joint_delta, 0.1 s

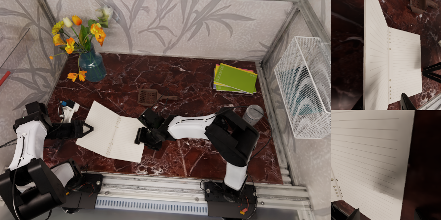R joints 59 105 57 -16 -14 66, 176 64 29, 3 51 -86, -7 -86 -51, 64. L joints 32 57 34 -59 42 25, 188 284 111, 44 -53 -73, -9 -83 55, 40. Camera -162 -43 860, 53 2 -85, 6 -100 2

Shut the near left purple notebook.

R498493499497500498499 L497498498498502495501
